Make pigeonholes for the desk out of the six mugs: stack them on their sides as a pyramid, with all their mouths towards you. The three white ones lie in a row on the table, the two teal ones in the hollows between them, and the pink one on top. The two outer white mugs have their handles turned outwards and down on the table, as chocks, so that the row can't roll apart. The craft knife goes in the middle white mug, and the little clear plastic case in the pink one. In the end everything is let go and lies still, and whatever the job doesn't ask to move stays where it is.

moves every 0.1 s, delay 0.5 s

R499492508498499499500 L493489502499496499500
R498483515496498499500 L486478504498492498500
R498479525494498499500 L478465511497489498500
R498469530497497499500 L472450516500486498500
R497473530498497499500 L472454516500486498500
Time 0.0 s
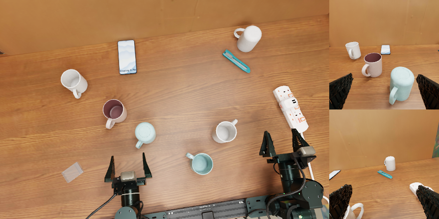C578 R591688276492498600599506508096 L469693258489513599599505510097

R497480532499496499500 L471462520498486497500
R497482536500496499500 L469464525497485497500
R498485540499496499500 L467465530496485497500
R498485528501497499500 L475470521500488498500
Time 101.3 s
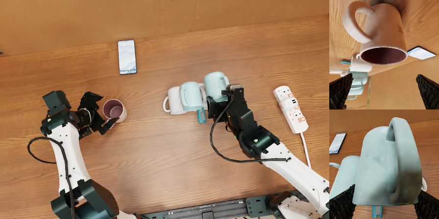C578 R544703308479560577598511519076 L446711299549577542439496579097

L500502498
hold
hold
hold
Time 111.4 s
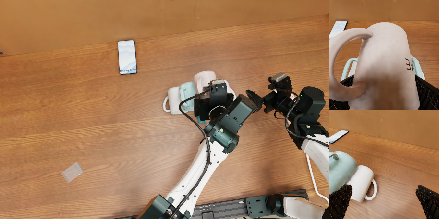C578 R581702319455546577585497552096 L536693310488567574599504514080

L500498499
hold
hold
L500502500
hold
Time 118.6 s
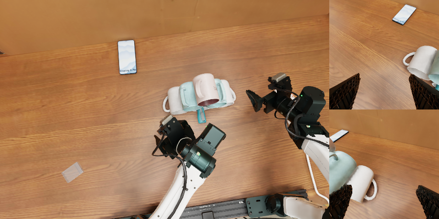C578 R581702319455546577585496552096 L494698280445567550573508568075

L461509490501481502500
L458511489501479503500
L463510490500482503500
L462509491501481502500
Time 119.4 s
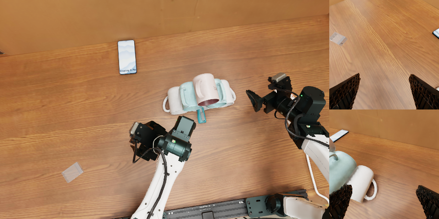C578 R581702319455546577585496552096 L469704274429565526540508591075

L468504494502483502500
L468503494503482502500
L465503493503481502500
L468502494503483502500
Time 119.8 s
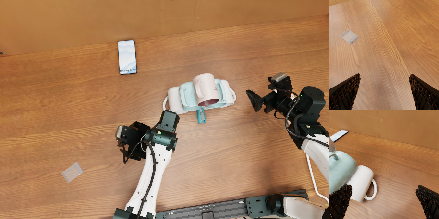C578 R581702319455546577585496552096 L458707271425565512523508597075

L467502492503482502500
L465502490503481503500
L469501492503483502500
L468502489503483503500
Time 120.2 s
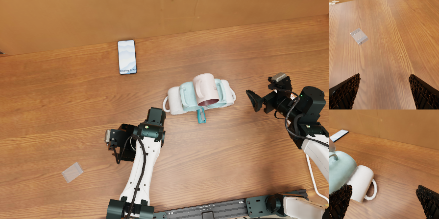C578 R581702319455546577585496552096 L449710268423564498505509599075

L465502487503481503500
L469502488502483503500
L468504486503482503500
L467505484504481503500
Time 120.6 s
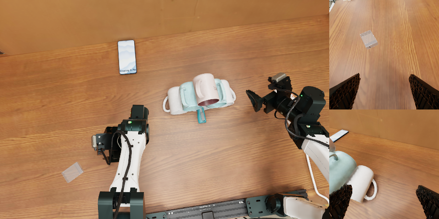C578 R581702319455546577585496552096 L436713262425563481483509598075

L471503486503484503500
L473504486503485503500
L476504488503487503500
L476505488503487504500
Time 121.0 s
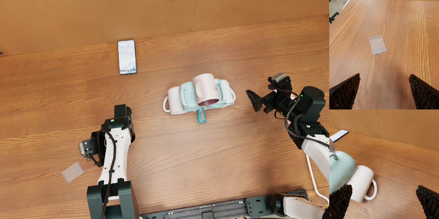C578 R581702319455546577585496552096 L427716257428562468465508593075

L479504491503489504500
L483505496503493504500
L486505499503497503500
L488506499501499503500
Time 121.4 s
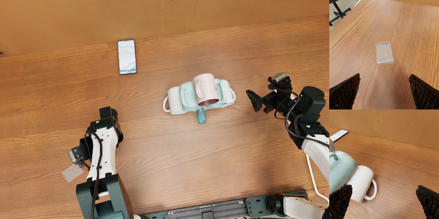C578 R581702319455546577585496552096 L420718250433562458451507587075

L491506496
L492508492496500501500
L493509491496500501500
L492509491496500501500
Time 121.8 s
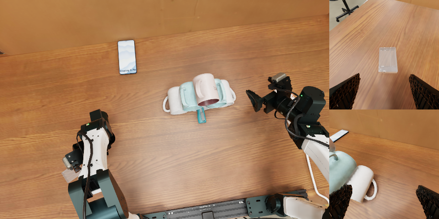C578 R581702319455546577585496552096 L415721247437561453442503582075

L493506491496500500500
L494503491495500500500
L495501492496500500500
L496501493496501500500
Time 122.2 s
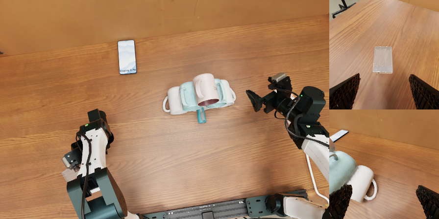C578 R581702319455546577585496552096 L413723248436561454442499581075

L496501494496501500500
L496501494496500500500
L497501495
L498501497
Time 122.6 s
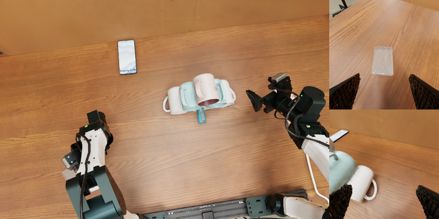C578 R581702319455546577585496552096 L413724247435561454442499581075

hold
hold
hold
hold
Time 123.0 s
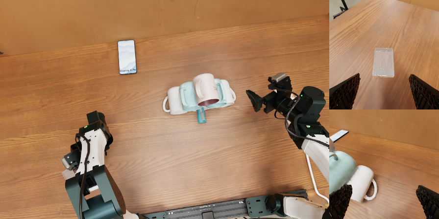C578 R581702319455546577585496552096 L412725246435559452442501581075

L497510498
L495519496
L496518494
L497516494
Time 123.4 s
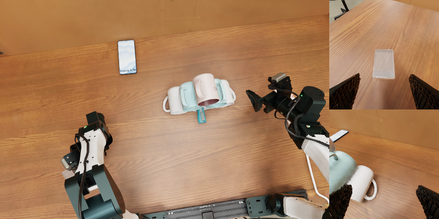C578 R581702319455546577585496552096 L411725246435559452442502581075

L496513497
L496513497
L497511496
L498507497
L498506498
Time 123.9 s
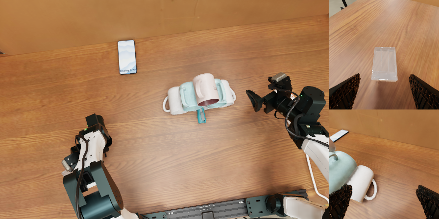C578 R581702319455546577585496552096 L410730244435559452441501581075

L498507498
L498508498
L498509498
L499506499
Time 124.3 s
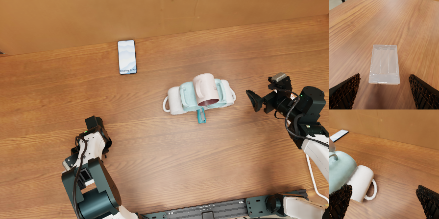C578 R581702319455546577585496552096 L409734243435559452441502581075

L500503499
hold
hold
hold
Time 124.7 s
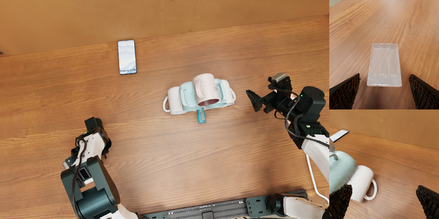C578 R581702319455546577585496552096 L408737243435559452441502581075

L500500500500500500460
L500500500500500500460
L500500500500500500460
L500500500500500500460
L500500500500500500460
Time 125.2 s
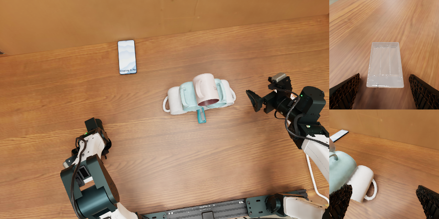C578 R581702319455546577585496552096 L408738242435559452442502581075

L500500500500500500460
L502497502501501499490
L504495504
L510489507501504498490
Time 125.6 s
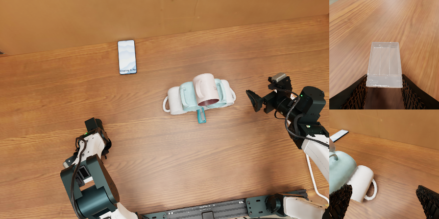C578 R581702319455546577585496552096 L408738242435559452442502581047

L514484511502507497490
L525478517502513496490
L533473523503519495490
L526479520503515496490
L528482517502516495490
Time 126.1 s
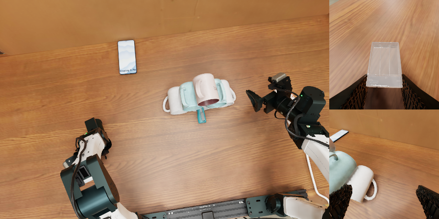C578 R581702319455546577585496552096 L408738242435559451442503581047

L533483517501518494490
L529484515501515495490
L531483517502517495490
L536484515501519494490
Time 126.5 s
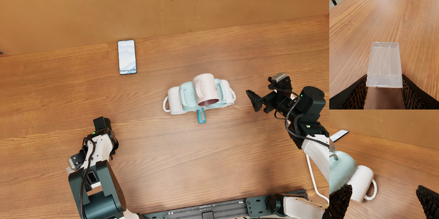C578 R581702319455546577585496552096 L416732247430561462455505589047

L530487512501515495490
L532485514502517495490
L536486512501519494490
L530487510501515495490
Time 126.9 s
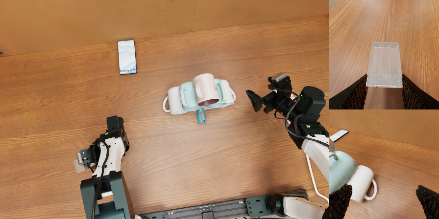C578 R581702319455546577585496552096 L424729251427563472470508595047

L533486511502517494490
L537487510501519494490
L531488509501516494490
L533487510501516494490
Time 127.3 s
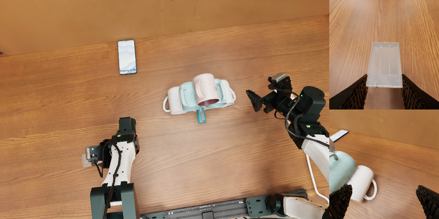C578 R581702319455546577585496552096 L434726255426565485489510599047

L537487509500518494490
L533488508501516495490
L534486509502516494490
L536485510502517494490
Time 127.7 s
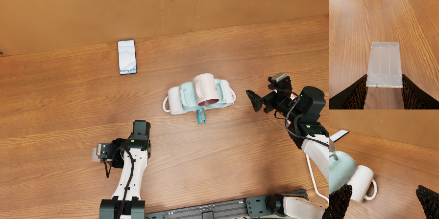C578 R581702319455546577585496552096 L443724259426568497505510599047

L534485510503516494490
L537483511503517494490
L541482511503518494490
L538483511503517494490
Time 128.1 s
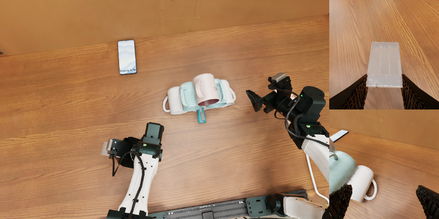C578 R581702319455546577585496552096 L453721262430570510524510597047

L540480513504517494490
L543477515505518494490
L542477515505517494490
L543477516505517494490
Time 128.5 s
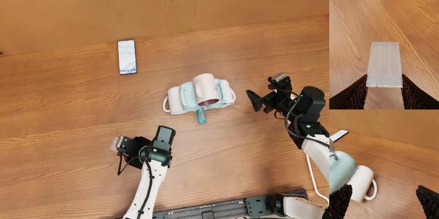C578 R581702319455546577585496552096 L464718265435572522541509591047

L546477516505517494490
L546477515505517494490
L547476515505517495490
L549476515505518496490
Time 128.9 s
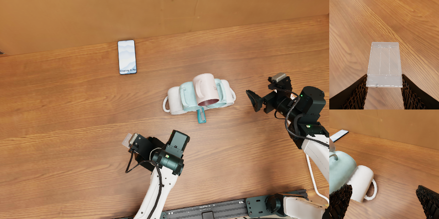C578 R581702319455546577585496552096 L475715267441574534557508582047

L549477515506517496490
L549478514506517497490
L549479513505517498490
L550478513506517499490
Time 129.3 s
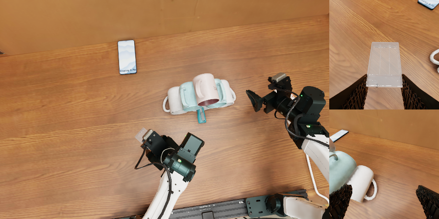C578 R581702319455546577585496552096 L487712270449574544570506571047

L551478513506518499490
L551479511507518500490
L550480510506517501490
L551482509507517502490
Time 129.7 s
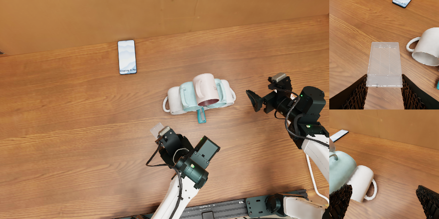C578 R581702319455546577585496552096 L501708274459573555581502558047

L552484509507517503490
L549485507507516503490
L544485509507515503490
L539485511507513503490
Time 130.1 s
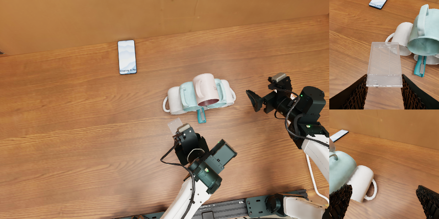C578 R581702319455546577585496552096 L516705276469570564590501543047

L534486511506511503490
L528486508505509502490
L520486510504506500490
L515485511504504499490
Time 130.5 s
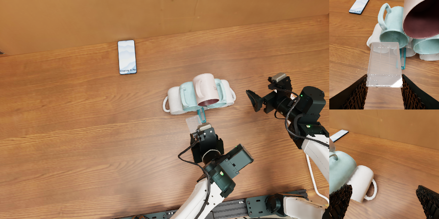C578 R581702319455546577585496552096 L530704278478565572596502527047

L512485513503503498490
L510486512503502497490
L509486513503501497490
L508486514502501496490
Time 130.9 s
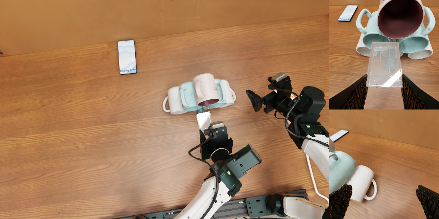C578 R581702319455546577585496552096 L537704281482562576598506519047

L508487514502501496490
L508487512502501496490
L510488508502502496490
L511488506501502495490
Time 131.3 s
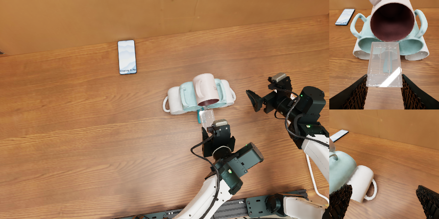C578 R581702319455546577585496552096 L538703283483561577598506517047

L510489505501501495490
L510489505501501495490
L510489505501501495490
L507491503501501496490
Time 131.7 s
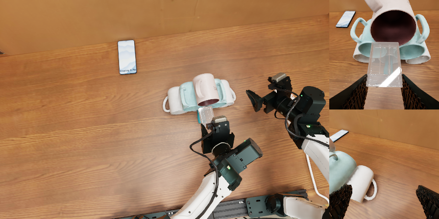C578 R581702319455546577585496552096 L538703286482560578598507518047

L504495501
L502497500
L501497501
L501497501
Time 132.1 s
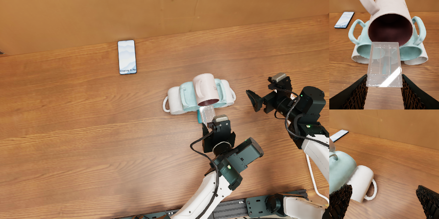C578 R581702319455546577585496552096 L539701287484560578598504517047

L500498500
L500497500
L500498500
hold
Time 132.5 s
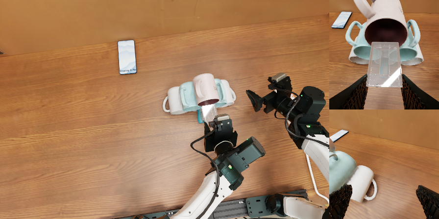C578 R581702319455546577585496552096 L540701287485560578599503516047

hold
L500498500
hold
L500498500
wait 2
L499498503
L499497506
L498497508
L499498509
L499501509
L500503506
L500505506
L501506507
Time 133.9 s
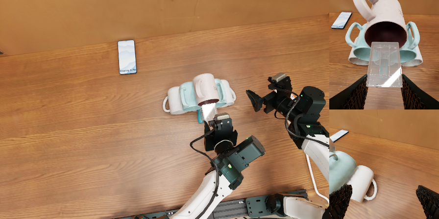C578 R581702319455546577585496552096 L540699288485560579599502517047

L501507506
L501509503
L501511501498501503490
L501511501498501502490
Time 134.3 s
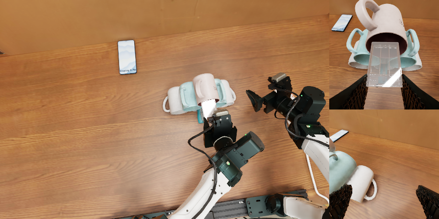C578 R581702319455546577585496552096 L539698291486559579598501517047

L501511500498501502490
L500512500497501503490
L500511500497500503490
L500508500
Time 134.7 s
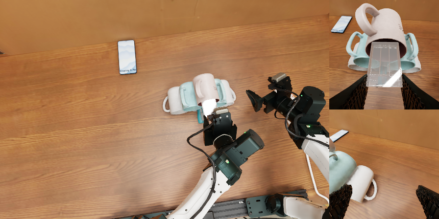C578 R581702319455546577585496552096 L539697292486559580598500517047

L500503500
hold
L500498500
hold
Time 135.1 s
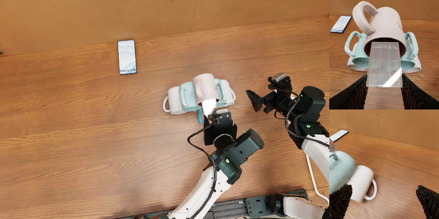C578 R581702319455546577585496552096 L539698292486559580599501517047

hold
hold
L499500506
L498501513
